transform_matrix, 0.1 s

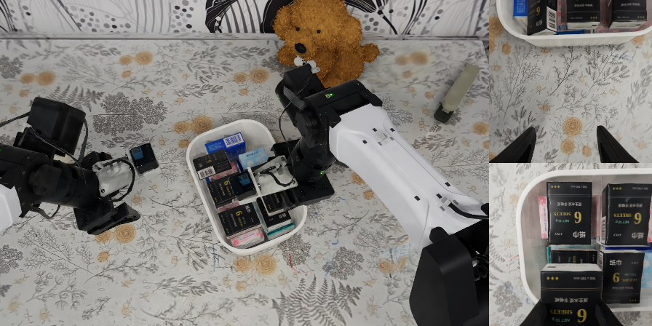R 339 -91 105, -10 27 -96, 93 37 1, 39. L 320 164 121, 19 -42 -89, -92 -39 -1, 59. Camera 52 -39 808, 44 2 -90, 2 -100 -1
right matrix: -0.357 0.929 -0.097 0.339 0.889 0.370 0.270 -0.091 0.287 0.011 -0.958 0.105; gripper: 0.039
left matrix: 0.345 -0.919 0.190 0.320 -0.820 -0.394 -0.415 0.164 0.457 -0.013 -0.890 0.121; gripper: 0.059

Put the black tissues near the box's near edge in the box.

right matrix: -0.376 0.919 -0.121 0.336 0.874 0.395 0.284 -0.088 0.308 0.001 -0.951 0.102; gripper: 0.025
left matrix: 0.336 -0.918 0.209 0.318 -0.813 -0.395 -0.427 0.167 0.475 -0.026 -0.880 0.128; gripper: 0.060
